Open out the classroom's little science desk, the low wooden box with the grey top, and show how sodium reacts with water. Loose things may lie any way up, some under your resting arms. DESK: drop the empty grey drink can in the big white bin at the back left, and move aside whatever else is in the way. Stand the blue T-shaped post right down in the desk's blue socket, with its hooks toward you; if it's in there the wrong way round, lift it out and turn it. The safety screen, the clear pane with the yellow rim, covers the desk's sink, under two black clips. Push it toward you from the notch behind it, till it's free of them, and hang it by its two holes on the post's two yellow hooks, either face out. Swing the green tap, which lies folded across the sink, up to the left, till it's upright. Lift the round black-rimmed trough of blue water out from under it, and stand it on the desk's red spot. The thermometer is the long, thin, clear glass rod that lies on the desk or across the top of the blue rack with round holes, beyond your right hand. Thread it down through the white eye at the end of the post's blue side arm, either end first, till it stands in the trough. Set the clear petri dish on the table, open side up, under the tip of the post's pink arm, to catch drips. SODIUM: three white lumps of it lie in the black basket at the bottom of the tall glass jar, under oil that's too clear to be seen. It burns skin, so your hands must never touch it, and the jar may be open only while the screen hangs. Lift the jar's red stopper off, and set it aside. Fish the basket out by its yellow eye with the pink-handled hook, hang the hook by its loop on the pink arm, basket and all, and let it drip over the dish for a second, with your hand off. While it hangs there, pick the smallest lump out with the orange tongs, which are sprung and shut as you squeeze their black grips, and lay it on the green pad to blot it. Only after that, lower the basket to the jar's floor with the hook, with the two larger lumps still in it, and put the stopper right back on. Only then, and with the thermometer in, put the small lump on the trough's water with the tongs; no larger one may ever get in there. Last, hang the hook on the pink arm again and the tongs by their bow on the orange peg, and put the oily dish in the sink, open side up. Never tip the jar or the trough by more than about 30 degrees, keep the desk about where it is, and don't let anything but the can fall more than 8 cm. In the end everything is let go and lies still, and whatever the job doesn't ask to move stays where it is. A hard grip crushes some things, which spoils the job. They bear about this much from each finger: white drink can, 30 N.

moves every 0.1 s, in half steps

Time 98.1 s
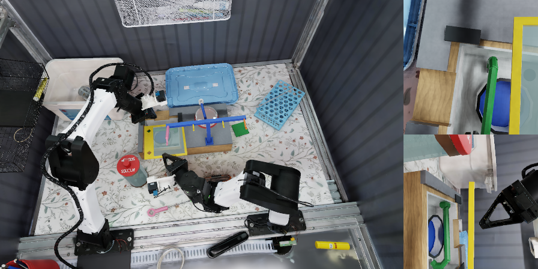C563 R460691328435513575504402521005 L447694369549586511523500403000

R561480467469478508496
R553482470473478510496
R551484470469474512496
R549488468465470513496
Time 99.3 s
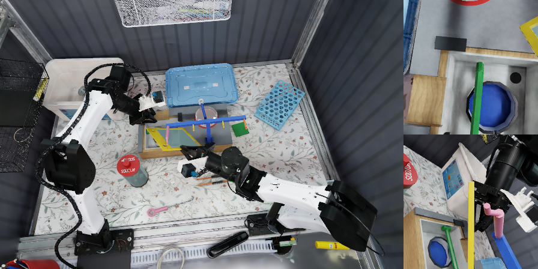C563 R476672326412510547525426563005 L448689366556582511519500402030

R494498471476470518496 L516426449510522477500
R496494476476470520496 L515426441508524475500
R498494480483478517496 L514446453506520480500
R498494480482476519496 L512446453506520480500
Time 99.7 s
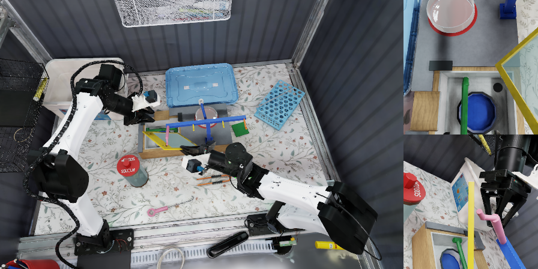C563 R476670325408507538525436572005 L449678359565575510510505401030

R497496482482476519496 L512444447504520478500
R501496488478476520496 L513432439504522476500
R499502486483480515496 L510444451504518480500
R503500486483478517496 L512440449506518478500
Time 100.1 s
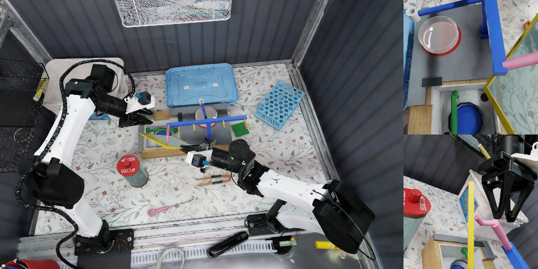C563 R476669325405502531525445580005 L450669352573568507503508400030

R507496491482478519496 L512434451508520477500
R510498497478476520496 L512422445510522473500
R507500493483480517496 L512436457508516479500
R513494493482480519496 L514430455514518477500
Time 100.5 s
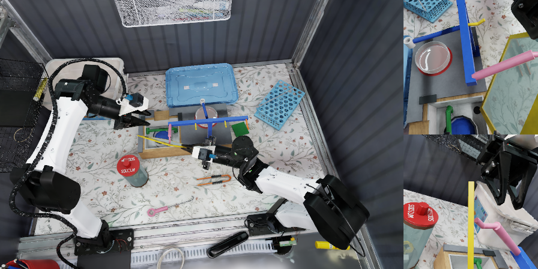C563 R477668326402497522521455587005 L451660346580560505497512401030

R516488497480478522496 L516426451516520475500
R518486497480478522496 L516428453518520473500
R518490505482484519496 L518440447520520474500
R521490512487492517496 L518458447518520475500
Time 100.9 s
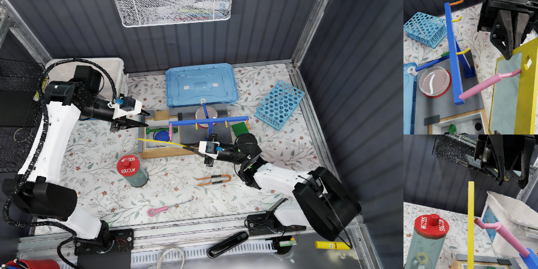C563 R479667326401491512514467593005 L453651339586551503490522403030

R519494518491498513496 L518476449516520479500
R516498519493504509496 L517486465511516483500
R514498519495508508496 L514498473505512488500
R514500519498510506496 L514502477501508492500
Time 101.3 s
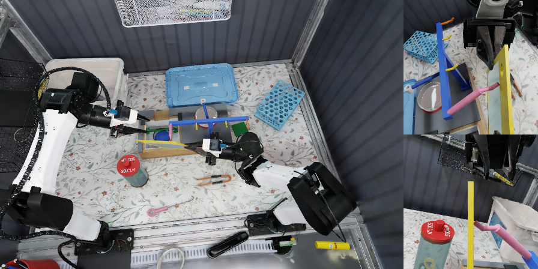C563 R480666325401488507511470595005 L454649333589546501487528405030

R512502521498512504496 L512504479500508494500
R510508521498512504496 L512504481500506494500
R510510523498512502496 L514504481500506494500
R510510523498512502496 L514506481498506494500
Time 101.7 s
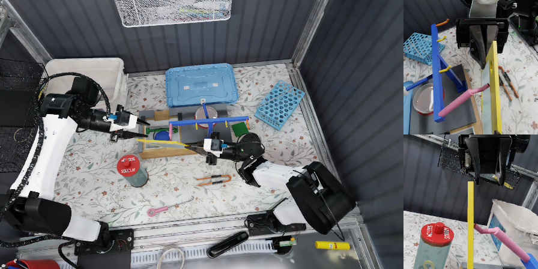C563 R480666325401486507511470595005 L454651330589545500486529405030

R508508521496512502496 L513504483498508494500
R506508521496512500496 L511502489498506494500
R506508521494512500496 L511502493498506496500
R504508520494512500496 L510500495498504496500
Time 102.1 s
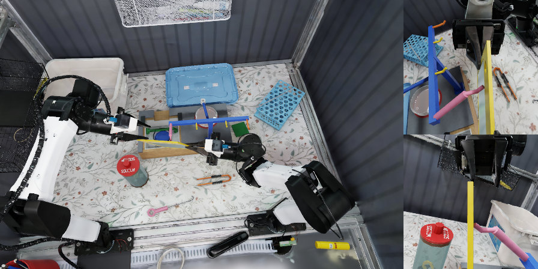C563 R481666325401485507511469594005 L454651329590544499485529405030

R504508520494510500496 L510498495498504496500
R502508520494510498496 L508498495498504496500
R502508520494510498496 L508498495496504496500
R503508518494510498496 L508500497
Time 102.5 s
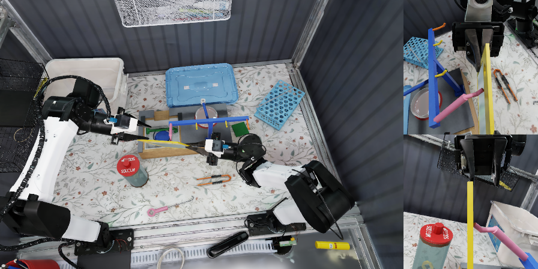C563 R481666325401485507512469594005 L455651329590543499485530406030

R503508518494510498496 L506502498
R503508518494510498496 L502502500
R503508518494510498496
R503508518494508498496 L500504502
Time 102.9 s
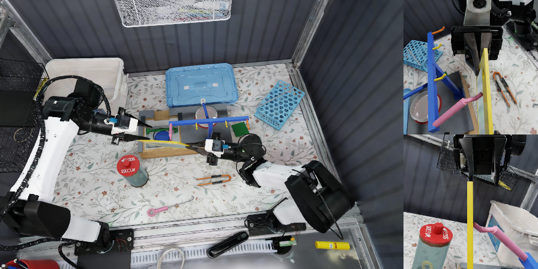C563 R481666325401485507512469594005 L455650328591542498484530406030

R503508518494508498496 L500504504
R503508518494510498496 L500504504
R503508518494510498496 L500504504
R503508518494508498496
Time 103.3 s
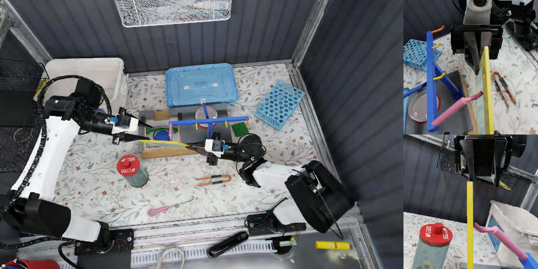C563 R481666325401485507512469594005 L456651329591542497484529406030

R503508518494508498496
R503508518494508498496
R503508518494508498496
R503508518494508498496 L506500496498498502500
R503508518494508498496 L515502493496498504500
R503508518494508498496 L519504489494498504500
R503508518494508498496 L521508486494498504500
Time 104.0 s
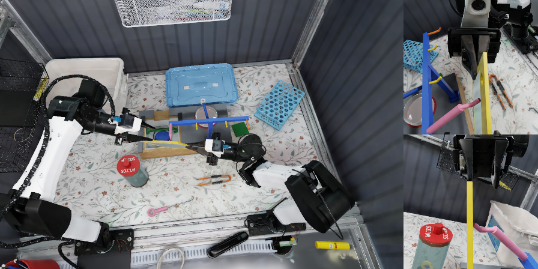C563 R481666325401485507512469594005 L458652328591542495483525405030

R503508518494508498496 L517506483494496505500
R503508518494508498496 L515502483498496506500
R503508518494508498496 L515502485500496506500
R503508518494508498496 L515506489502494506500
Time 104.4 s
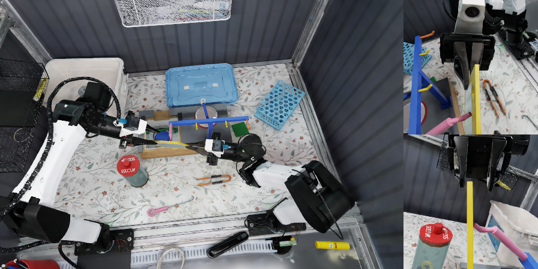C563 R481666325401485508512469594005 L462652325591541492482521404030

R503508518494508498496 L516510495504494506500
R503508518494508498496 L516510499505494506500
R503508518494508498496 L516508503507494507500
R503508518494508498496 L514510505507494507500
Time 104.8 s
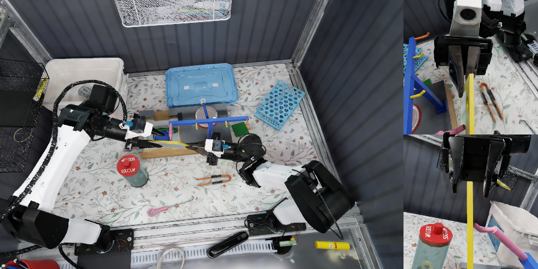C563 R481666325401485508512469594005 L465653323590542492482519404030

R503508518494508498496 L507508507508494505500
R503508518494508498496 L506508504508494505500
R503508518494508498496 L506508500508496505500
R503508518494508498496 L508506497507496507500
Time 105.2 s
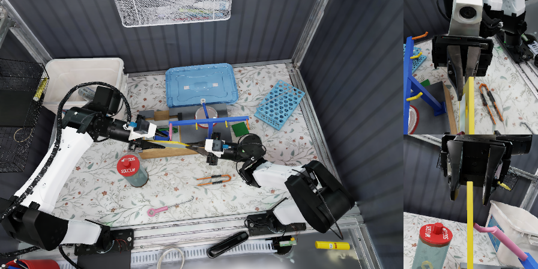C563 R481666325401485508512469594005 L466655323590542491482519403030

R503508518494508498496 L504504498507496507500
R503508516494508498496 L500502502507496507500
R503508516494508498496 L496502504508494505500
R503508518494508498496 L496502504508494505500
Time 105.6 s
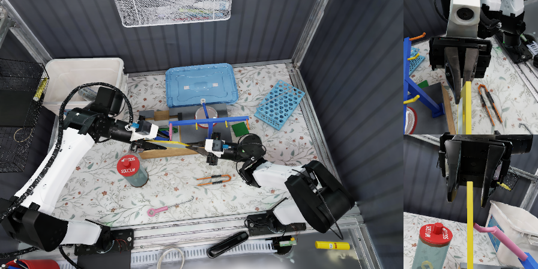C563 R481666325401485508512469594005 L468655323590542491482518403030

R503508518494508498496 L496502504508494505500
R503508518494508498496 L496500504508496505500
R503508518494508498496 L496498502508496505500
R503508518494508498496 L498500502506498502500
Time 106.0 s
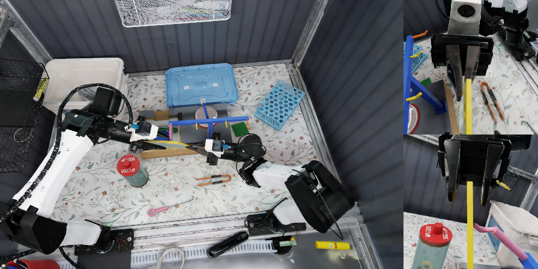C563 R481666325401485508512469594005 L467655323590543493483520404030

R503508518494508498496 L500502502504498502470
R503508518494508498496 L500502502500500500470
R503508518494508498496 L500502502500500500489
R501508516496508498496 L500502496
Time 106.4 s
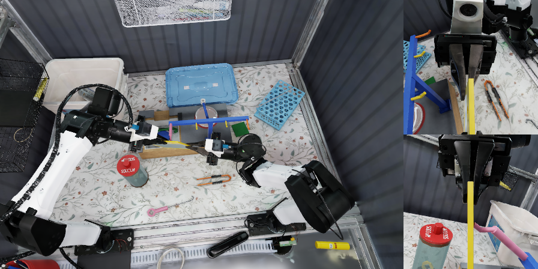C563 R481666325401485508512470594005 L467655324590544495483523404005

R501508516496508498496 L500504496
R503508516496508498496 L500502496
R503508518496508498496 L500502496
R503508518496510498496 L500502496
R503508516496508498496 L500502496
R503508516496508498496 L500502496
R503508516496508498496 L500502496
R501508516496508498496 L500502496
R503508518496508498496 L500502496
R503508518496510498496 L500502496
R501508516496508498496
R503508516496508498496
R503508518496510498496
R503508518496508498496
R503508516496508498496
R501508516496508498526
R501508516496510498526
R501508514496506498518
R496510496
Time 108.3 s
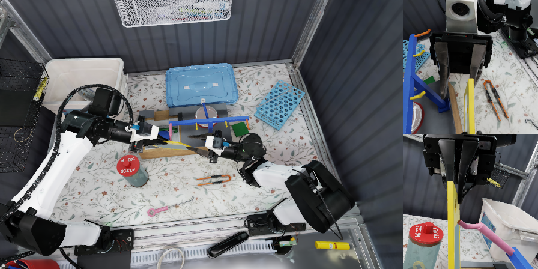C563 R482665328402484513518471594030 L467655324589544495484523404005

R496510496
R496510496
R513512487498494496500
R528512482500490496500
R538514477500488496500
R532506475502486498500 L498496498
R528500476504488500500 L498496498
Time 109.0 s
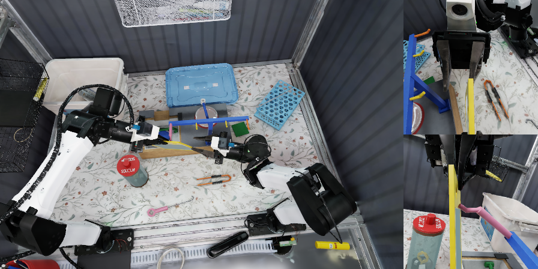C563 R486668328402486514517473595031 L467656324589544495483523404005

R524496478504490500500 L496496498
R522494480506492500500 L496496498
R516494471506488500500 L498494502
R501502444506474498500 L505488514512500495496
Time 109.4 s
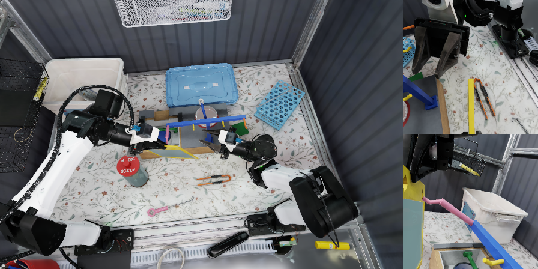C563 R492668335405485527530474592030 L466657321588546491483515403005

R497504434506468496500 L507486517514500495497
R495500433508468497500 L507486517514500495497
R490496431508466497500 L505488516512500495497
R482498428508462497500 L503490512510500497497
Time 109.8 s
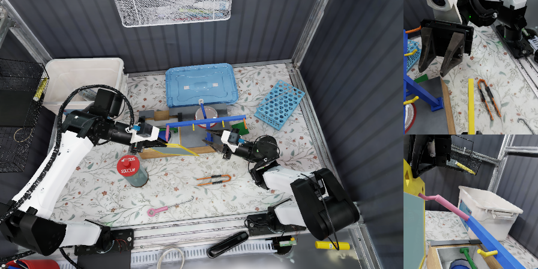C563 R495668336406485530533474591030 L467656322589545493483519403005

R480500428506462496500 L501492508506500496497
R480502430506462496500 L502494502
R478502430506462495500 L500494500
R478502430506462495500 L502496500
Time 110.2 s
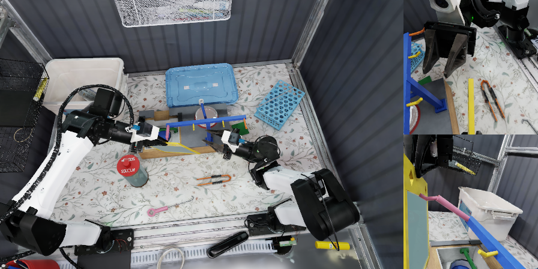C563 R495668335406485529532474591030 L467656323589545494483521404005

R481502432506462495500
R483506438506466495500
R484508449504470494500
R489506459504476496500
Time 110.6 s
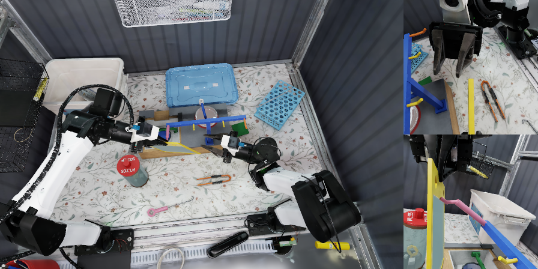C563 R493668330403485521524472593030 L467656323589544494483521404005

R492502471504480496500
R496502480502486498500
R497504488500490498500
R498502494
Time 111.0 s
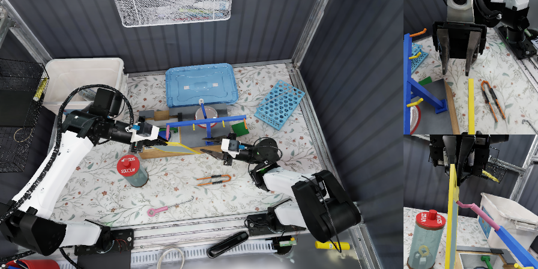C563 R493668327402485513517471594030 L467656323589544494483521404005

hold
R500504504
R500502506
R500502506
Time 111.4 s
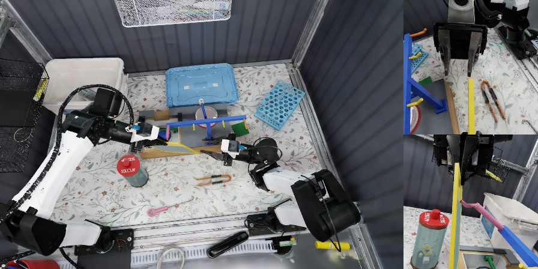C563 R493668327402486512516471594030 L467656323589544494483521404005

R500500506
R500498504
R500498504
R500496504
R500496504
R514516501497506490500
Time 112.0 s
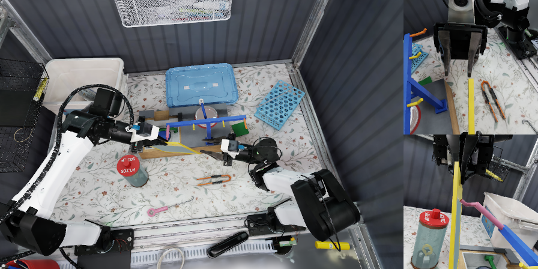C563 R493669327402487512516472595030 L467656323589544494483521404005

R528536498494508477500
R541536491498510474500 L499502490500496500497
R543542485498510472500 L498504480500494502497
R542550479494506471500 L514508481496486502497
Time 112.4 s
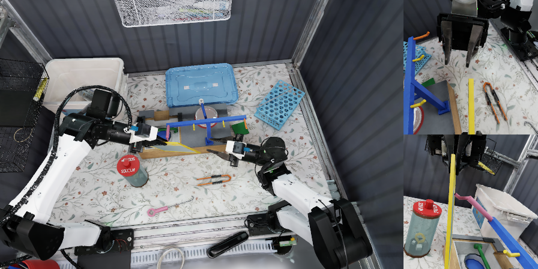C563 R499667326402493520521465591030 L467654322590543496485524404005

R540556479492504471500 L531516486488480505497
R542556477490504473500 L548526500481474509497
R542552475492504473500 L553530514479468510497
R544540471494504475500 L558536523477462512497
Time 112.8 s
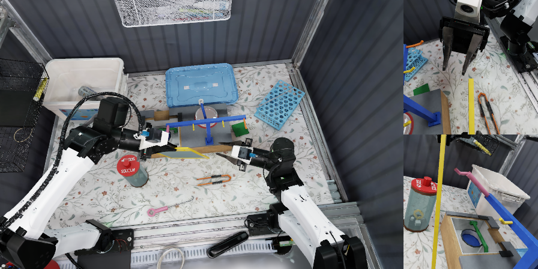C563 R505671325404503527524462589030 L475653317591542498489519402005

R547530470498504476500 L562536523477460512497
R545520469498504480500 L568540526477460516497
R545520467495504482500 L574542530478460520497
R531520466493500485500 L557544537480464520497
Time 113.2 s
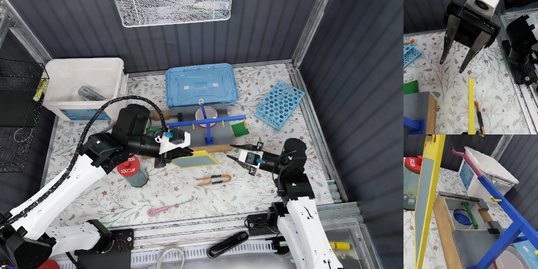C563 R514672324407512536528456585030 L486656315588547502498507400005

R533512465495500490500 L558550555482468529497
R537504463497504490500 L559544567485474533497
R527500466498500494500 L543536560492480527497
R527492464498502496500 L530542555492486529497
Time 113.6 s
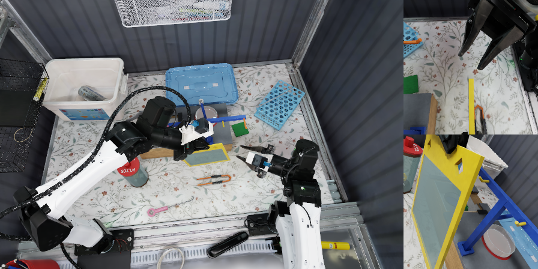C563 R522672323413519545532453582030 L498660322583556504506499400005

R529492462498504498500 L518546554489490533497
R542476477502514498500 L521538564491492533497
R537470487504514500500 L517542562493492532497
R517480485500504506500 L501548540494494530497
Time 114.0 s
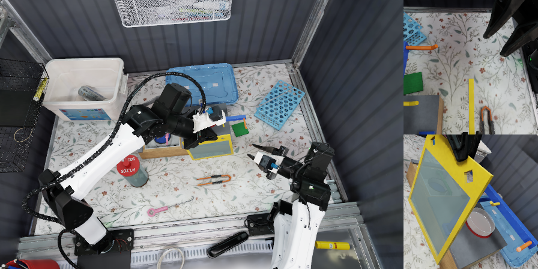C563 R531668323422522558541448575030 L504660330578563502507495400005

R499490482497496510500 L495548536496494528497
R488494479497490510500 L495544536496496528497
R486492481499490510500 L495542536498496524497
R487490485499490510500 L495542536498494522497
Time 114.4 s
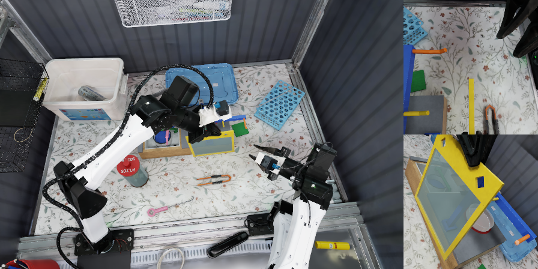C563 R532668323422523558541448575030 L507660334574567501506494400005

R487488485499490510500 L490542529498494520497
R487488485499490512500 L493536532501494518497
R489490489499492510500 L493534532503494516497
R493494491499494508500 L493534532503492514497
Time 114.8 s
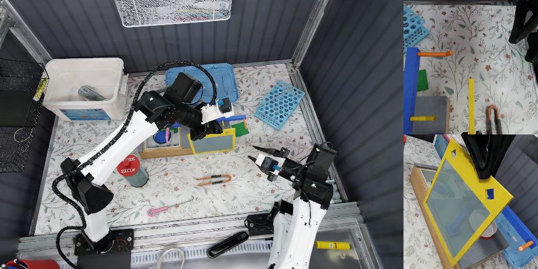C563 R531667321420520556540449576030 L508660336573568500506494400005

R496496496 L493536532503492514497
L493534534501492514497
L493534532501494514497
L490536525501494516497
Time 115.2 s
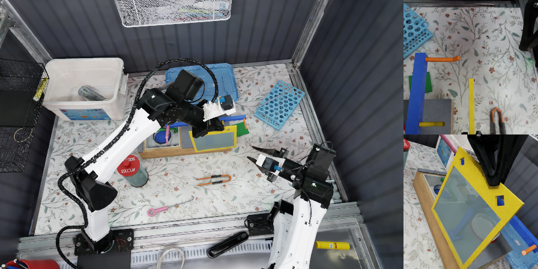C563 R530667320418519554540451577030 L509660338573568501507495400005

L486540519501494516497
L487538517501494516497
L487538517501494514497
L487538517501494514497
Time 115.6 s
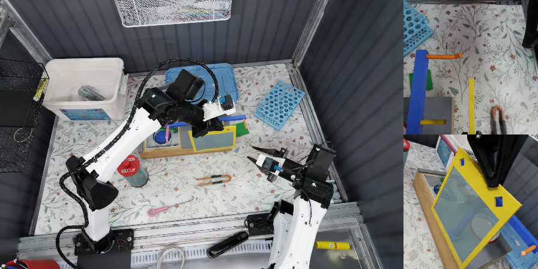C563 R530667320418519554540450577030 L509661338572569502508495400005

L489534515501494512497
L491528511499496510497
L494520505500498506497
L496512502
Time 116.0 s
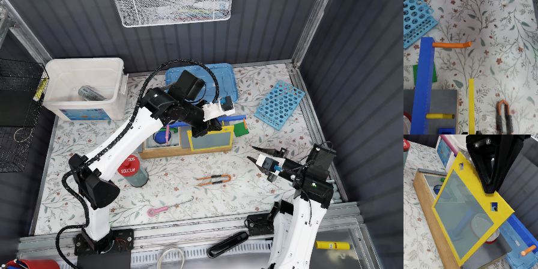C563 R530667320418519554540450577030 L508664340569572504510496401005

L498506500
hold
hold
hold
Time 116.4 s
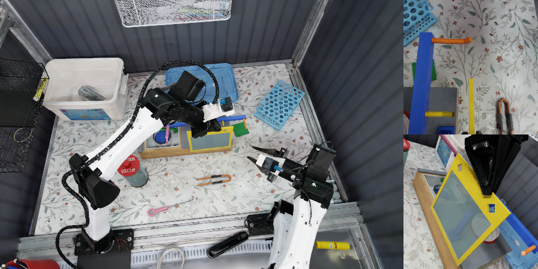C563 R530667320418519554540450577030 L507665340568573503510495401005

L502496498
L502494498
L502494498
L502494498
L502494498
L502494498
L500498504498500498497
L497502510
L499502516
L500504520
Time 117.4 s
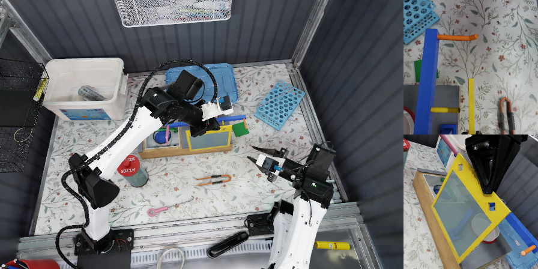C563 R530667321418519554540450577030 L506666342568573504511495401005

L502506520
L505504518
L503500508
L505498508
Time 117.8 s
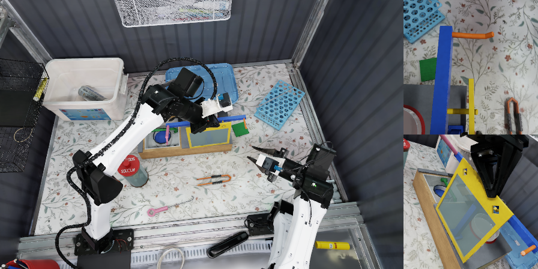C563 R530667321418519554540450577030 L506667345568573505511496401005

L503498508
L503500508
L501506508
L502508506
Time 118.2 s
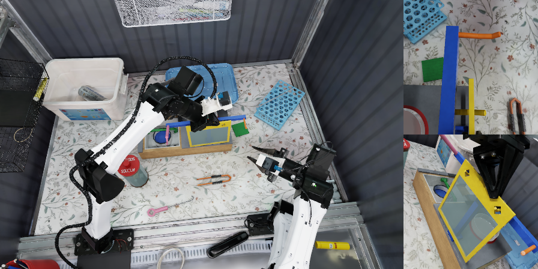C563 R530667321418519554540450577030 L506668347568573505511496401005

L504506502
L504502500
L504500498
L506502498
L504502498
L504500498
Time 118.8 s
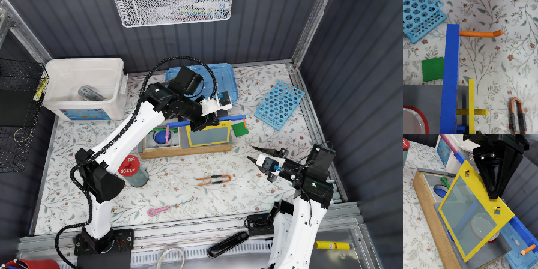C563 R530667321418519554540450577030 L506668347568573504511495401005

L504500500
hold
hold
L500498498
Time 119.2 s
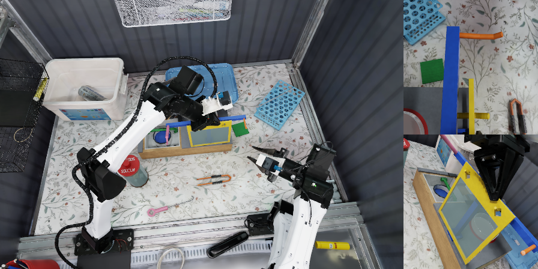C563 R530667321418519554540450577030 L507668347569572503510495401005

L498498498
hold
hold
hold
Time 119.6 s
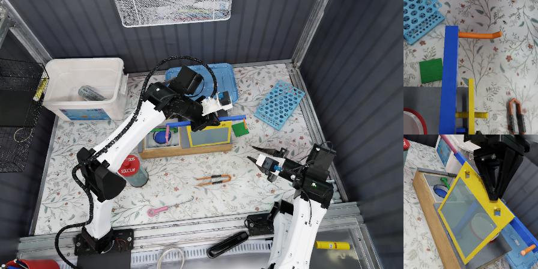C563 R530667321418519554540450577030 L507668347569573503510494401005

hold
R506494529490510497494 L498500498500498502514
R513488557482518495494 L496502496500498504509
R516484572478524494500 L496504494498500504506
R517480588473526492500 L485496491
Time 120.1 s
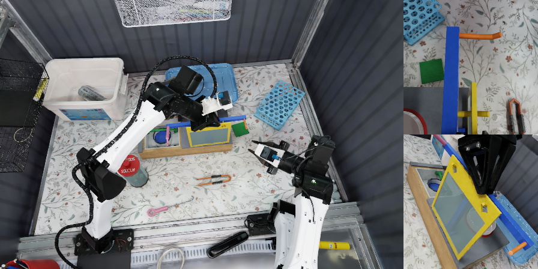C563 R531666327422526557542455579025 L507668347569572502510494401013

R516480596467526491500 L473488488496500506500
R513480583473522492500 L469488487496500506500
R509484583473522490500 L460476493500502504500
R504486581471520490500 L456472496
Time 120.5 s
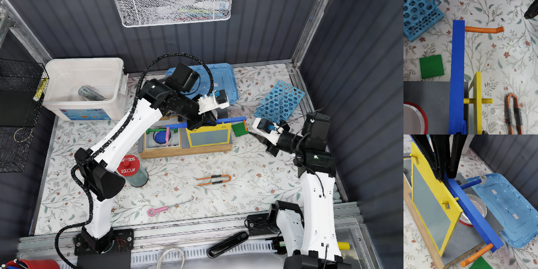C563 R532663341428539557547467582025 L503666347568573501509493401013

R500484570475516490500 L458470495
R498494574473518490500 L454478504502504502500
R494506572469518489500 L447496510502504502500
R489500567473516490500 L447500514
